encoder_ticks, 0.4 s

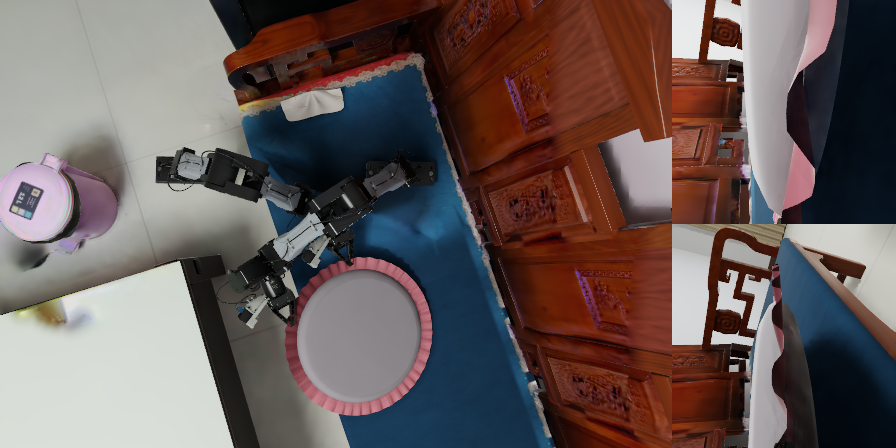R joints 126 130 87 0 -76 31, -421 -7 127, -89 -42 -17, 3 32 -95, 0. L joints -106 129 63 51 44 83, -260 -163 78, -86 -47 -19, 1 35 -94, 1. Camera -205 -127 1319, 4 0 -100, 2 -100 0
3480,3522,3033,2046,1187,2404,0,837,3517,2759,2632,2546,2995,1

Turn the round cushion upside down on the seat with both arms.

3460,3592,3042,2007,1184,2446,0,857,3552,2753,2666,2576,3139,0
